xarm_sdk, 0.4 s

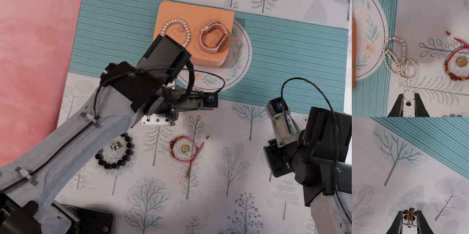R 253 -214 53, 27 8 -96, 50 -86 7, 20. L 297 37 69, 11 -23 -97, -99 -15 -7, 17. Camera 173 3 751, 14 3 -99, 18 -98 0
right.set_servo_cartesian([253.3, -214.2, 52.8, 176.1, -15.7, 31.1])
right.set_gripper_position(187)
left.set_servo_cartesian([296.8, 36.8, 68.8, -175.7, -14.3, -82.3])
left.set_gripper_position(152)

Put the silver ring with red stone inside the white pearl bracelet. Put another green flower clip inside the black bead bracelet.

right.set_servo_cartesian([255.5, -212.2, 69.8, 175.3, -18.2, 31.7])
right.set_gripper_position(125)
left.set_servo_cartesian([402.6, 51.7, 95.5, -178.3, -14.7, -39.4])
left.set_gripper_position(85)
